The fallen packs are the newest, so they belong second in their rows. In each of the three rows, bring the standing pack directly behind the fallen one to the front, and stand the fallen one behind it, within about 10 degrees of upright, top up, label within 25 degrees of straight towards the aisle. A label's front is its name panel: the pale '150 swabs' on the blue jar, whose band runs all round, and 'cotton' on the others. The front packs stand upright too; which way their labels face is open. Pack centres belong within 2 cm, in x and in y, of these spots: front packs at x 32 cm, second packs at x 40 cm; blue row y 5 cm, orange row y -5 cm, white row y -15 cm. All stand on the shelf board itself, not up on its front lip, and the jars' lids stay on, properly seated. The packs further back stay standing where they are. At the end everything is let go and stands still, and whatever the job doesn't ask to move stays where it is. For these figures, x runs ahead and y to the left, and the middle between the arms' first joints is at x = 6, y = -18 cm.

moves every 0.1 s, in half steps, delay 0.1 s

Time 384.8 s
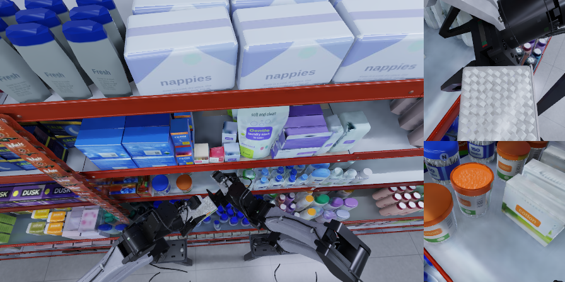C559 R496718330443549566574494567090 L484708300570556545555497417047

R469476566514528526500 L472520522508494494500
R477470556511524528500 L482512514507498496500
R493480550509524521500 L496506501507506498500
R507492545505522514500 L504500493506510500500
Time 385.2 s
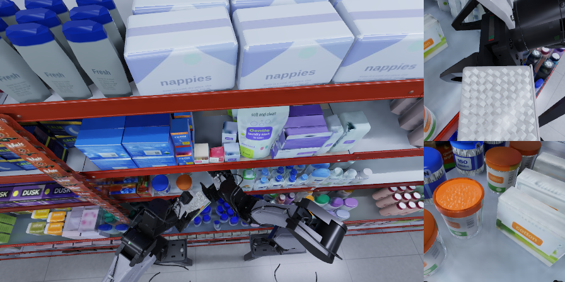C559 R491719337445542572579499561090 L479712304567554551563496422047

R513506538502520507500 L506498491506510500500
R518510536501518504500 L504496493506508500500
R519510532500518502500 L504500493504508501500
R518508527500516502500 L502502492504508501500
